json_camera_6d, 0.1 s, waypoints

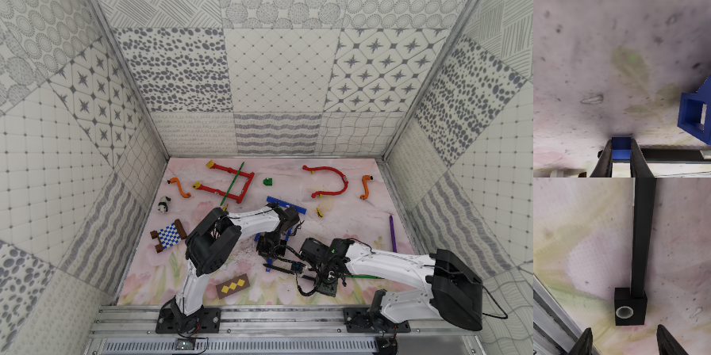R 198 366 791, 3 65 76, 28 -74 62, 57. L 13 310 865, -4 81 59, 97 16 -15, 16. Camera 881, 0 -64 -77
{"right": {"position": [0.198, 0.366, 0.791], "rotation": [-0.960, -0.194, 0.203, 0.279, -0.736, 0.617], "gripper": 0.057}, "left": {"position": [0.013, 0.310, 0.865], "rotation": [0.219, -0.569, 0.792, 0.975, 0.162, -0.153], "gripper": 0.016}}

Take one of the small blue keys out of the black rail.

{"right": {"position": [0.193, 0.365, 0.800], "rotation": [-0.956, -0.223, 0.192, 0.295, -0.734, 0.611], "gripper": 0.043}, "left": {"position": [0.013, 0.310, 0.865], "rotation": [0.221, -0.572, 0.790, 0.974, 0.166, -0.152], "gripper": 0.000}}
